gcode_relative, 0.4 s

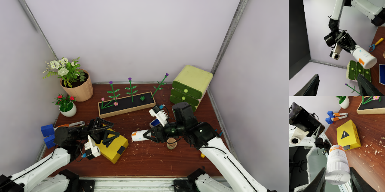R 167 -74 277, 9 86 -51, 61 -45 -65, 40. L 164 70 318, -1 -98 19, -11 -19 -98, 68. Camera -113 -69 877, 64 2 -77, 0 -100 -2

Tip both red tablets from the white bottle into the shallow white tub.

T1 G91 G1 X-2.8 Y13.3 Z32.0 A7.8 B-5.9 C4.7 S28.9
T2 G91 G1 X0.0 Y0.0 Z0.0 A0.0 B0.0 C0.0 S68.0
